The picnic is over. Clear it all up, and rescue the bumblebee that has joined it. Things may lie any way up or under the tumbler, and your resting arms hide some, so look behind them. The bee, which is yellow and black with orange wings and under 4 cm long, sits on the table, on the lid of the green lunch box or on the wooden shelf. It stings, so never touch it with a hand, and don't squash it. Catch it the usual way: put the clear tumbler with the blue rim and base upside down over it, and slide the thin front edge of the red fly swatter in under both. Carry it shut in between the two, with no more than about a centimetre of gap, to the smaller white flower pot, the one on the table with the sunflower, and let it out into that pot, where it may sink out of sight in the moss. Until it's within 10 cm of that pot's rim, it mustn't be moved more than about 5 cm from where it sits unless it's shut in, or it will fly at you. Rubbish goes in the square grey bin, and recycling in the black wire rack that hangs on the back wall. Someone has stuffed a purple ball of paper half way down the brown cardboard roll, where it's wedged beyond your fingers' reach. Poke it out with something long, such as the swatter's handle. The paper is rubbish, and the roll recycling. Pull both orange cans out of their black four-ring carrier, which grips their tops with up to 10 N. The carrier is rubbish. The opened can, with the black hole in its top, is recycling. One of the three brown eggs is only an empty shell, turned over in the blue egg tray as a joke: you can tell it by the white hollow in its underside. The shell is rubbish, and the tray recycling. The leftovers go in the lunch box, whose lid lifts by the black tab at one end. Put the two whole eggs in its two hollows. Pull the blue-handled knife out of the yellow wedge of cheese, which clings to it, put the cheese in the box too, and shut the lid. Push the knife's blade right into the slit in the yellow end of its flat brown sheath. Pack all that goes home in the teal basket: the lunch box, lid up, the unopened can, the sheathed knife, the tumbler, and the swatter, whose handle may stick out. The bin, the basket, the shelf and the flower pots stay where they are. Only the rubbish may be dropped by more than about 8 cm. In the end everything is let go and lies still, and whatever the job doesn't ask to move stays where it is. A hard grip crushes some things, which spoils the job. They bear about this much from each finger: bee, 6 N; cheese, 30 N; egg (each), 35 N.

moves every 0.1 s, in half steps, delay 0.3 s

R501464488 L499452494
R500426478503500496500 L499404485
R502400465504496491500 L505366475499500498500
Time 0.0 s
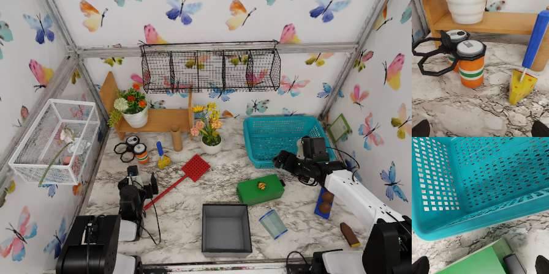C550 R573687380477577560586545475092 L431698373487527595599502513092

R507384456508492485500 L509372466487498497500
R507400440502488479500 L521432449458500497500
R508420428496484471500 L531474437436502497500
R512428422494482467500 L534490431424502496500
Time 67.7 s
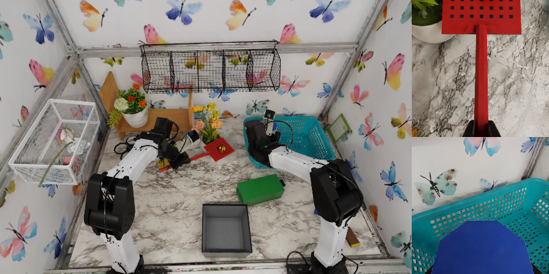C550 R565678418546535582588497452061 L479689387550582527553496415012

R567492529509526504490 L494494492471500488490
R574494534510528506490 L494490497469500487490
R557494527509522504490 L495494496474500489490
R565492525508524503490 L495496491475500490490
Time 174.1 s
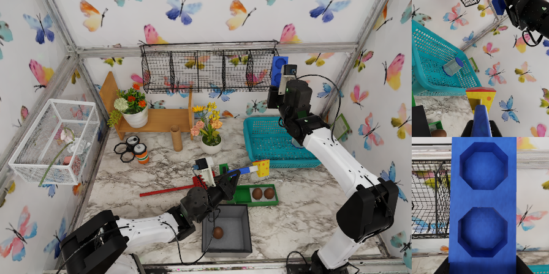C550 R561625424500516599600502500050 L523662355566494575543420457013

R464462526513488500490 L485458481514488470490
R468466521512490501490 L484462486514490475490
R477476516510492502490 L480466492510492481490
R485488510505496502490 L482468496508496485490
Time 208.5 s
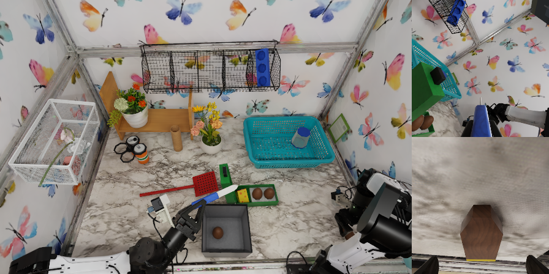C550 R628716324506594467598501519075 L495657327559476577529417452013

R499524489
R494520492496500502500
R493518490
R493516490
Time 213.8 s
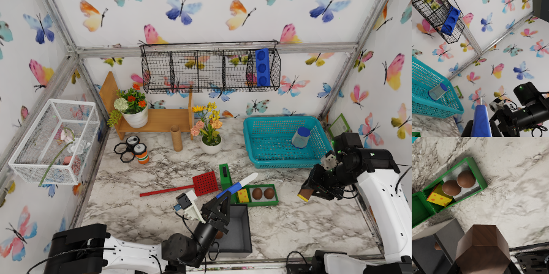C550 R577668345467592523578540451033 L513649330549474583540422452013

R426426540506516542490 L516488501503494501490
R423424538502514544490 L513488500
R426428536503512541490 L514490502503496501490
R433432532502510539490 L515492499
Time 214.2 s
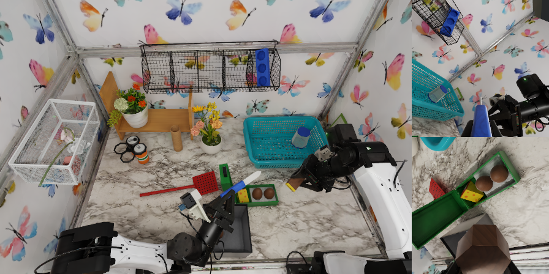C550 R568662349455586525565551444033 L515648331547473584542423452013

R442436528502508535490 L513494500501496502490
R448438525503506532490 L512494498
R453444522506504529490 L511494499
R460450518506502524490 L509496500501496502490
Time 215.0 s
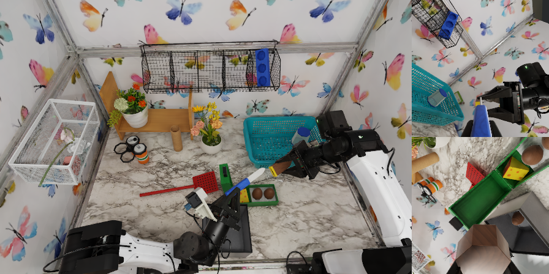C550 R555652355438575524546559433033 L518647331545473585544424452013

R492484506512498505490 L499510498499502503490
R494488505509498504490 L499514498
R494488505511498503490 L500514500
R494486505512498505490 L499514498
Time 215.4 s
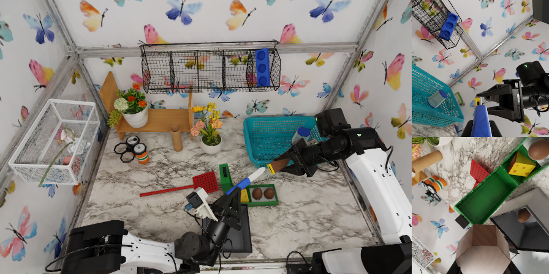C550 R554651356436573524543559432033 L519646331544472585544424453013

R494484505512498505490 L501512497
R494482505512498505490 L501512497
R494480505512498505490 L502512499
R494480505512498505490 L502512499
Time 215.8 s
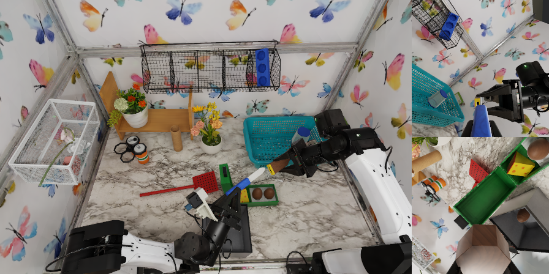C550 R554652356436574523543559432033 L519647331544473585544424453013

R494482505512498505490 L501510497
R495484503509498504490 L502506499
R496488500506498503490 L502504499
R497496499
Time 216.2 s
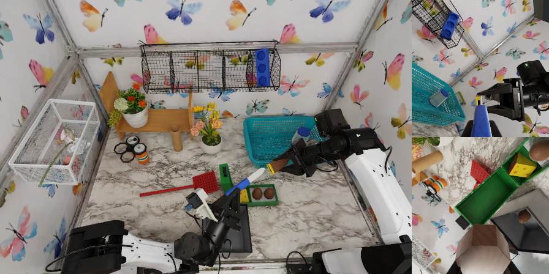C550 R554651356436573525543561433033 L518648331544473585545424453013

hold
hold
hold
hold
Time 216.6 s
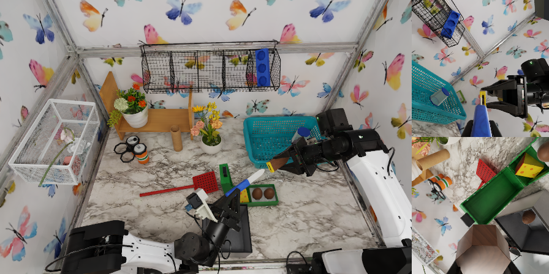C550 R553650357435571527542563435033 L518648331545474585545424453013

hold
R491494505504496495490
R480486510512494494490
R483492506509494495490
R495498507505498497490
R505500509
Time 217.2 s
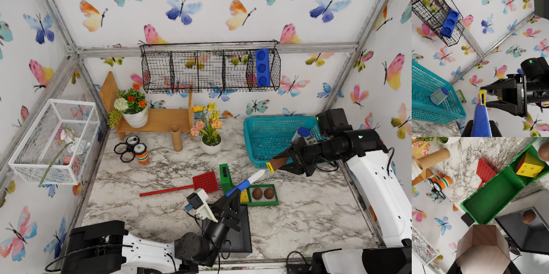C550 R552650356434571526543564436033 L519648331546474585545424452013

R505500509
R505500509
R505500509
R505500509
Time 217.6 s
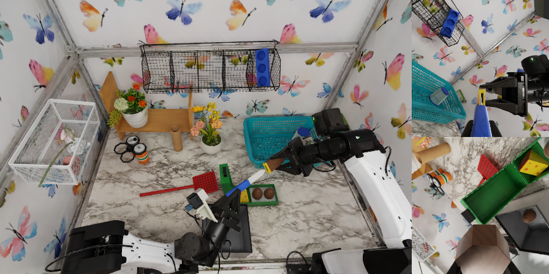C550 R550649356434570525545565438033 L519648331546474585545424452013

R505500509
R505500509
R504500507
R503500505
R501500506
R500498504
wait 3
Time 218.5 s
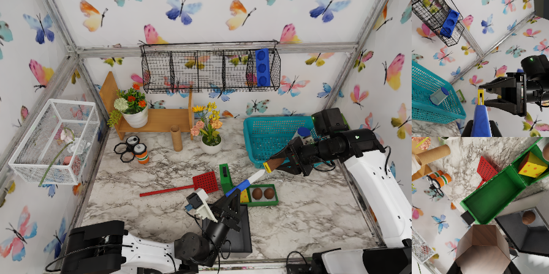C550 R551650357435571526545564438033 L519648331546474585545424452013

hold
R492500493500496500490
R486500489500494500490
R482500487500492500490
R481500485500490500490
R481500485500490500490
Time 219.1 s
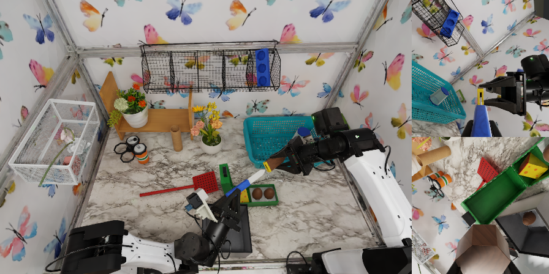C550 R550649357435571526545565439033 L519648331546474585545424452013

R481500485500490500490
R478500484500490500490
R483500489500492500490
R488500490
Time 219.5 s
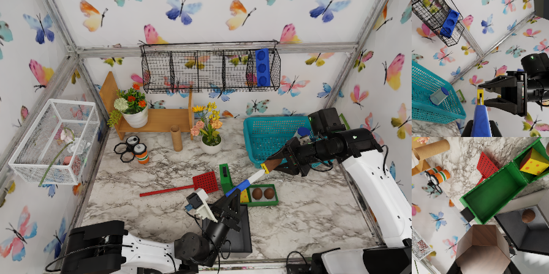C550 R548649355434571524548565440033 L519648331546474585545424452013

R495500494
R495500496
R495500496
R495500496
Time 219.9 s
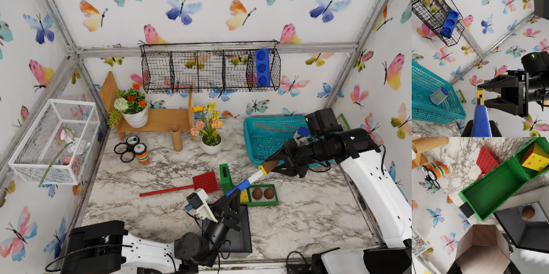C550 R546649354433571522549565442033 L519648331546474585545424452013

R495500496
R496500497
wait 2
R499500498498500501507 L520500508502490499507
L538500517503480496500
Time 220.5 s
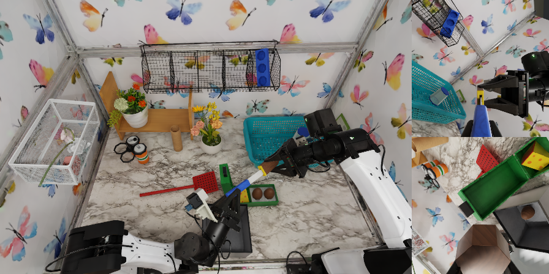C550 R546649354433571522550565442033 L519648331546474585545424452013

R495498494497498504500 L545498526503480496500
R490496489496496505500 L539498527502486499500
R485494485497494508500 L527496526502494499500
R482492482496492509500 L530496527
R484496477493492508500 L538498530
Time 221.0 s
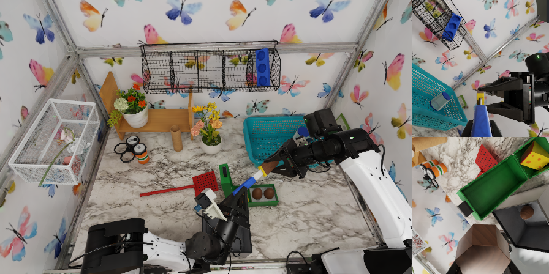C550 R546649353433571521550564442033 L524649334539472588547424455014

R484498470488490508500 L542500528
R482500464485490510500 L544502524501504506500
R480502456483488511500 L539504518501506506500
R478504453479486511500 L536506513502506508500
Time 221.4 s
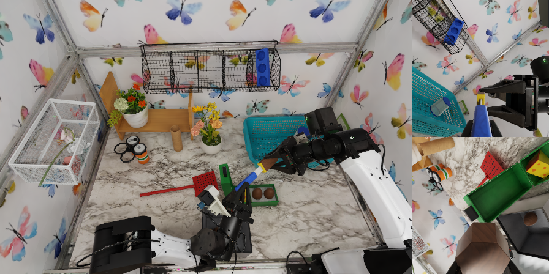C550 R546648357434570526550567445034 L525648337535472589547423457014

R477504451479486511500 L532508510501506506500
R484504461482490509500 L529508508501506506500
R493504479489496506500 L522506509
R497504486491498505500 L521504510
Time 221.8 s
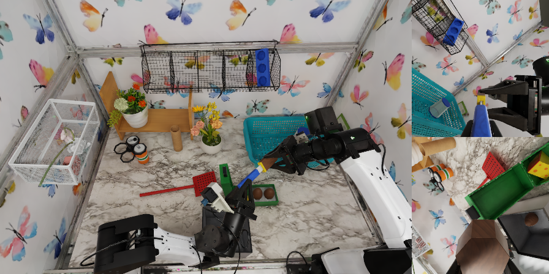C550 R545648356433570525550567446034 L527647338536472589548423457014

R501506493495500503500 L518504509
R504506500496502500500 L512504505500502500500
R506506503 L507504501
R505506502 L507502501
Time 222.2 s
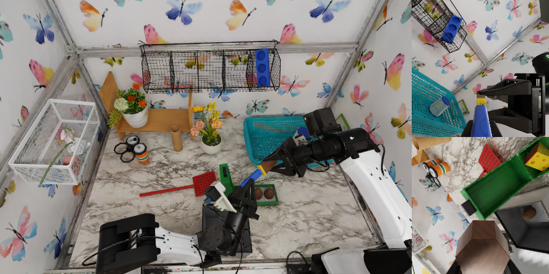C550 R545648354433570522550566444034 L529648339537472589548424456014

R504504500 L506502499
L504500498
L504498498
hold
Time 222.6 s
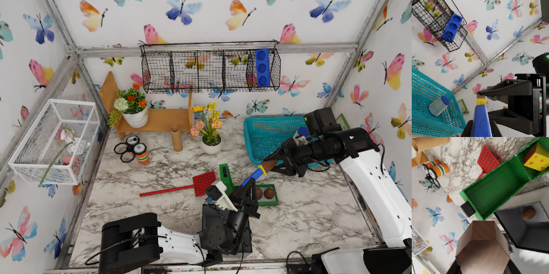C550 R545649354433571522550565443034 L530648340537472589548424456014

hold
hold
hold
hold
hold
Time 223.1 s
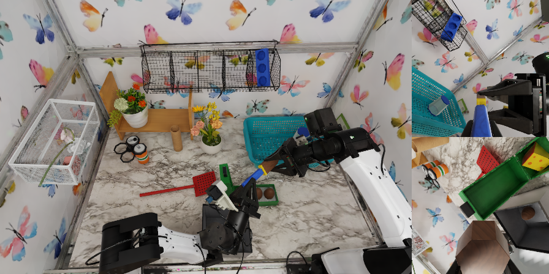C550 R546649354433571522550565442034 L530648340537473589548424456014

L499498498502500499522
L499498498502500499522
R502502508 L494500501500498500513
R510502524512508494500 L488504502497494499500
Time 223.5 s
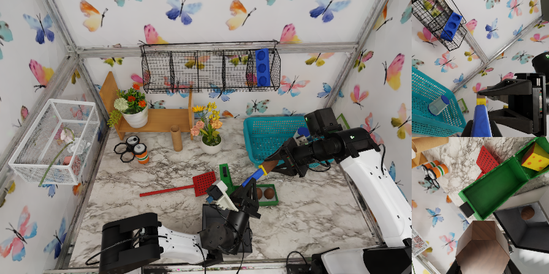C550 R546649353433571520550564442034 L531648340538472588548424456018

R512504528512510492500 L486504503497492499500
R511504526512510492500 L486504503497492499500
R511504521510508493500 L479518477491504505500
R507502514506506495500 L476530449486518512500
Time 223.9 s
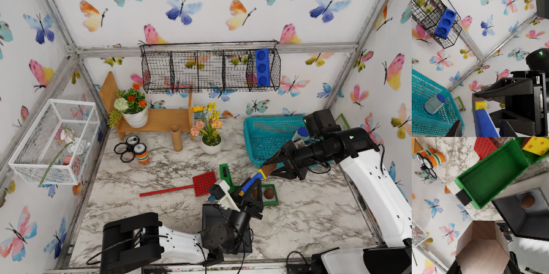C550 R544649351430570515550564441034 L532648339540471587547425453035

R506500508503504496500 L476528445483522511500
R504498503 L481524433482528509500
L486536429481530515500
L492548437482528518500
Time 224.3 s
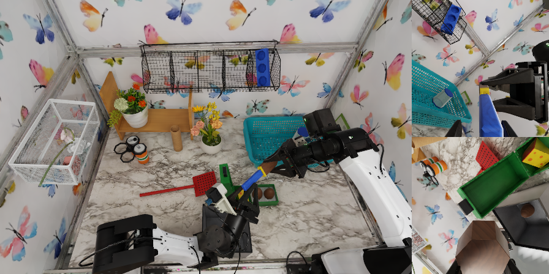C550 R545649353432571520551564443034 L529651336544476587550427455035

R512510523503506501500 L499534458487520514500
R522524547507512501500 L503524480491512509500
R530538568509514500500 L504522487494508505500
R525534561508512498500 L503514487496508502500
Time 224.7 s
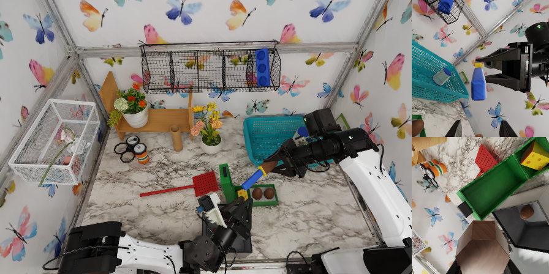C550 R545650354433571521551564442034 L526653326556486582548426454035

R524532569511512499500 L499506489496506497500
R527536574512512498500 L499502489496506497500
R533542582511514499500 L499500489496504497500
R527534569510512497500 L498500492
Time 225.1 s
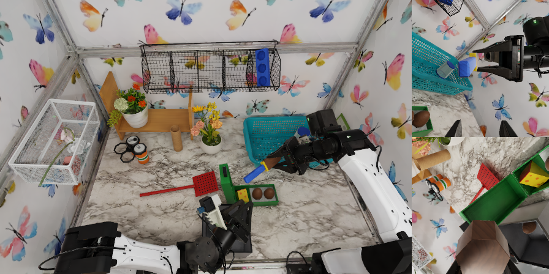C550 R550654361435571528546565440034 L526656326557489581551427454035

R525534570511512499500 L498498496
R529534573512514498500
R534540584511518499500
R530534570508516498500
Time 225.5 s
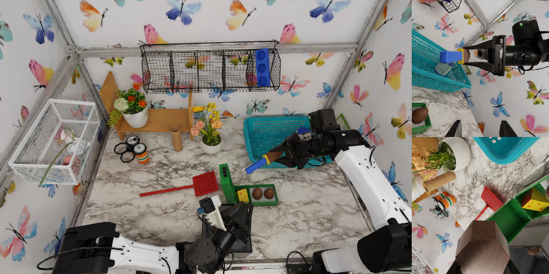C550 R555660372439570536542567439034 L526656325559490580549426454035

R528532571509516500500
R529532573511516499500
R536538583512518498500
R531536569511514499500
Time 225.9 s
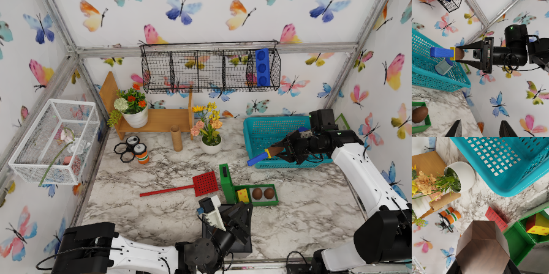C550 R559665381442569543537569439034 L526656325559490580549426455035

R531534569511514499500
R532532576512516498500
R537538585514518497500
R531534569511514499500
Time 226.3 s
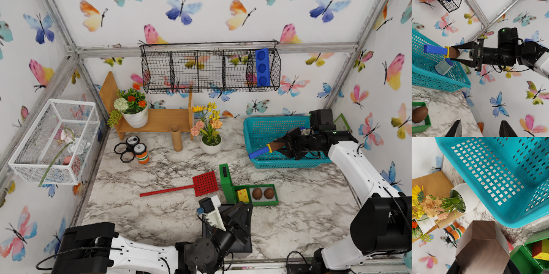C550 R564670391446568550533572439034 L526656325559490580549426455035

R532526571512516498500
R534516579517516498500
R539514593520518499500
R533510582517516498500
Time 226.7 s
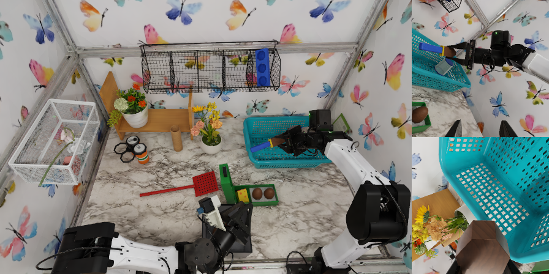C550 R569675402452566558529574440034 L526656325559490580549426455035

R535508585519516497500
R537504589521518498500
R541508598521520498500
R537508580517516498500
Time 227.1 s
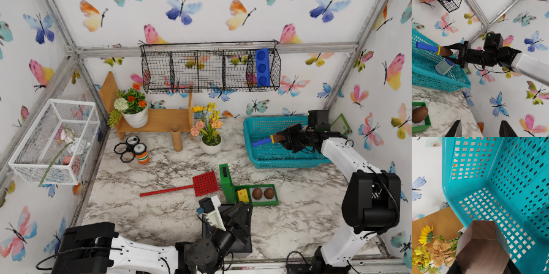C550 R573681410456564563525576440034 L526656325559490580549426455035

R537510580517516498500
R539508584519518497500
R542512595521520498500
R547520595521520496500
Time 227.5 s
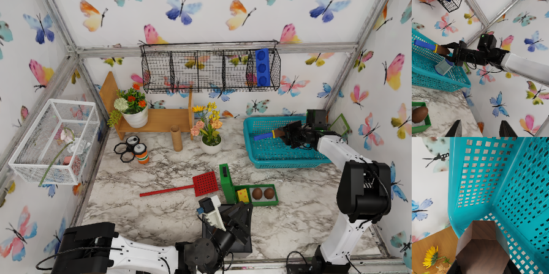C550 R578686422463561570521579442034 L526656325559490580549426455035

R547522591521520496500
R536532565514516497500
R524536542511510499500
R516538523506506499500
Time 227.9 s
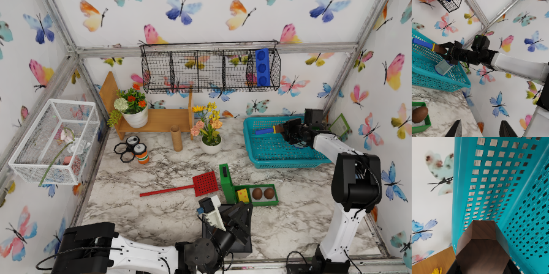C550 R583690432469558576517582445034 L526656325559490580549426455035

R512530514506504499500
R511538508
R510544506
R508546507
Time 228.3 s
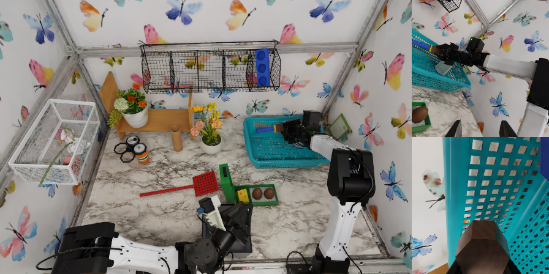C550 R585696437472555579515584447034 L526656325559490580549426455035

R508544507
R508538507
R508530507
R509518509503502496500 L503494505501498497500
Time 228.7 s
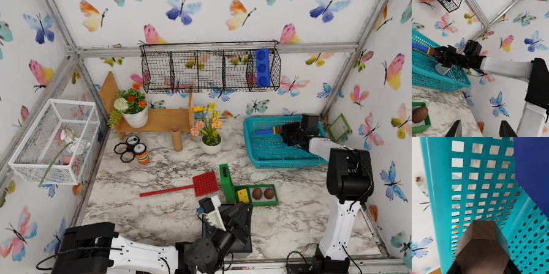C550 R585699437473555579515584447034 L526656325559490580549426455035

R509510509503500494500 L506488511
R509510509 L507490510
R508510507 L508490507
R508510507 L507492505
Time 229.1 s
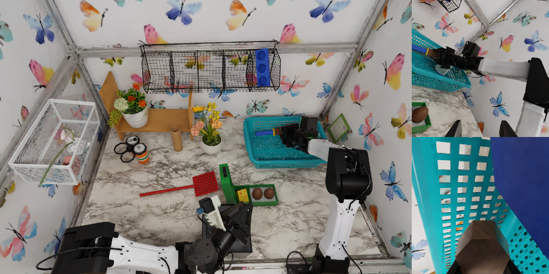C550 R585701437473554580515584448034 L526656325559490580549426455035

R508510507 L507492505
R508510507 L507492505
R508510507 L507492505
R508510507 L506496503
R505506506 L505502502
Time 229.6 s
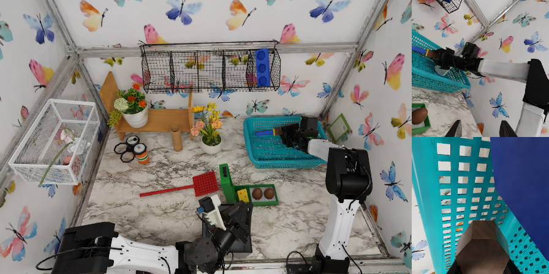C550 R586701437473554580515584448034 L526655325559489580549425455035

R505502504 L503504501
R500494504
R499494503
R499496503
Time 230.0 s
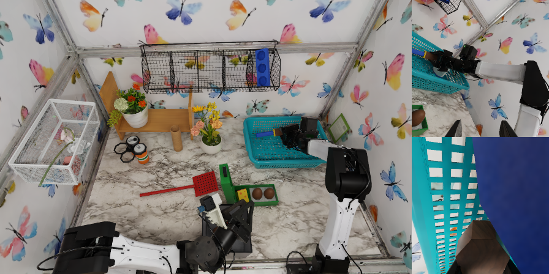C550 R586703438474555580517584448034 L527655326559489580549425454035

R499496503
R499496503
R499496503
R498496501
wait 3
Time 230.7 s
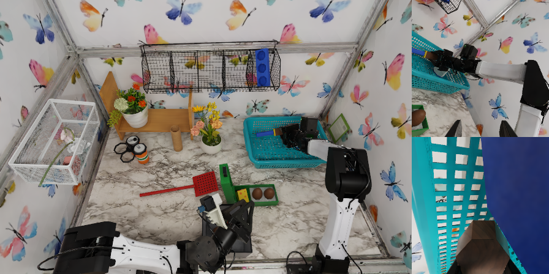C550 R587703438474554580517584449033 L527655326559489580549425454035

R500500500501500502514 L500500500499498498495
R500498500501500502511 L500500500500498500495
R500500500501500502506 L500500500500498500494
L498500501500498500494
R499504498 L498500501500498500494
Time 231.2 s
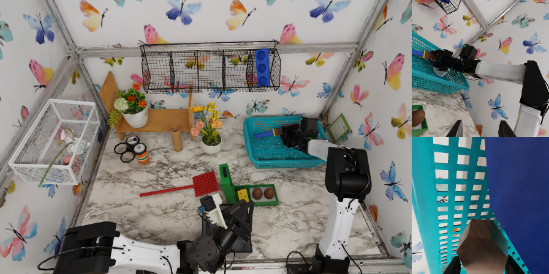C550 R587702438474554580517584449042 L527655326559489580548425454032

R500504496 L498500501500498500494
R500504496 L500502500500500500494
R501504497 L499502498500500500494
R501504497 L499502498500500500494
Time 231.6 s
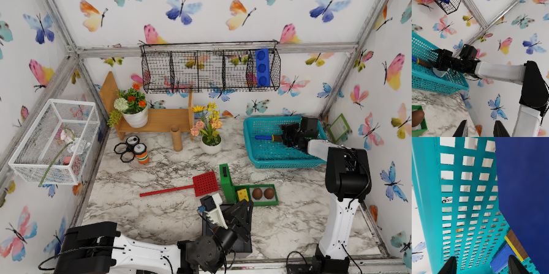C550 R587702439474553581517585450045 L527655326558489580548425455023

R501504497 L499502498500500500494
R501504497 L500502500501500502494
R498504496 L500502500501500502495
R498504496 L500504500501500502495
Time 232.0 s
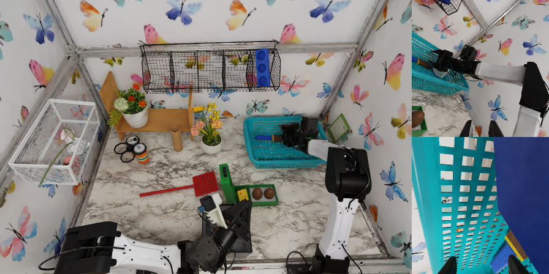C550 R587702439474553581517585450045 L527655326558488581548425455015

R498504496 L500502500500500500495
R498504496 L500502500498500501495
R498504496
R498504496
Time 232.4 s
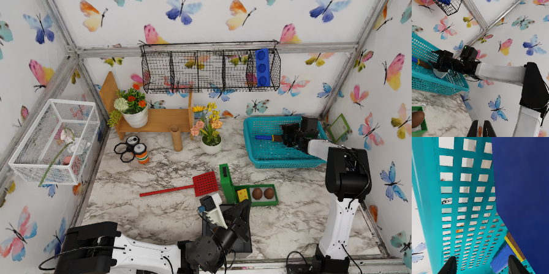C550 R587702439474553581517585450045 L527655326558488581548425455001

R499504498
L480516517489500501507
L459530535479500499500
L441540546472500499500
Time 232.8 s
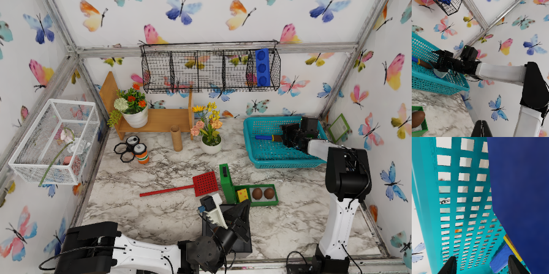C550 R587702438474553581517585450045 L527655326558489581549425455000

L451542536475502499500
L460554532472504503500
L460566532469506505500
L449570540464506505500
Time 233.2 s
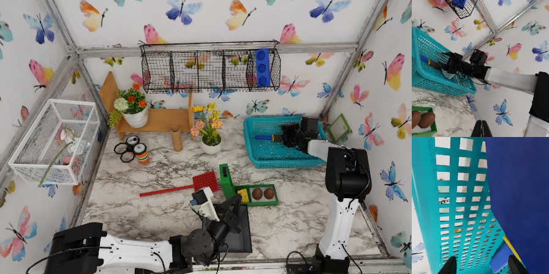C550 R587702438474553581517585450045 L520656332555494583548421462000

L457558529471506504500
L460560527470508502500
L460568527466508504500
L450572535463506503500
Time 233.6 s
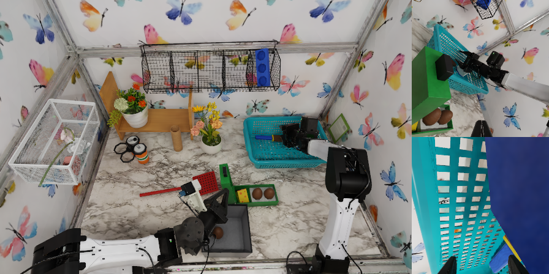C550 R587702438474553581517585450045 L512662339553505585549417474000

L460560523469508500500
L469550518470510499500
L476540515474510498500
L477530516478508496500
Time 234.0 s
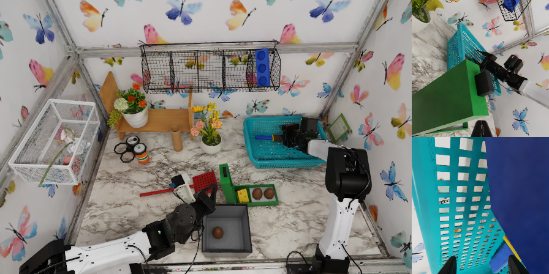C550 R587702438474553581517585450045 L503669346551517584550414487000

L482518514482508496500
L488510511486508494500
L493502508488508495500
L495496507492506493500
